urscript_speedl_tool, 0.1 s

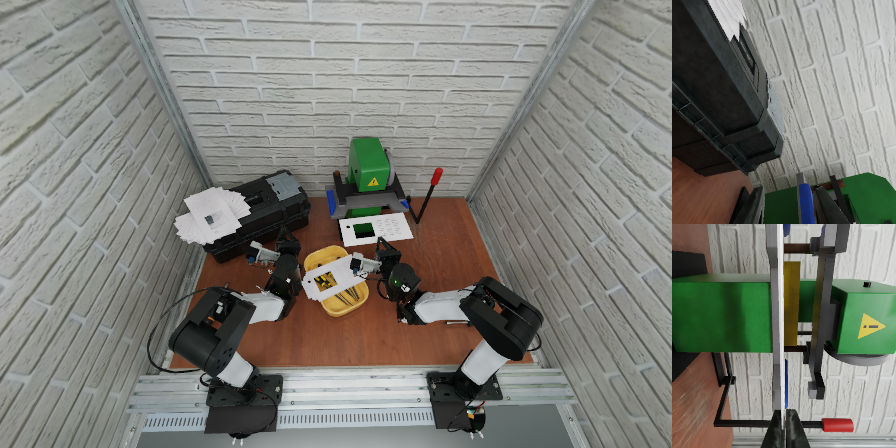R 162 711 492, -15 1 99, -2 -100 1, 2. L -147 695 501, -25 0 97, 30 -95 8, 31. Camera 900, 2 79 62, 100 -3 0

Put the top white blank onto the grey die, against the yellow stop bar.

speedl(in_tool([0.002, 0.007, 0.003, 0.00, 0.00, 0.00]), a=5) # right
rq_move(255) # right
speedl(in_tool([0.135, -0.074, 0.146, 0.61, 1.33, 0.43]), a=5) # left
rq_move(172) # left
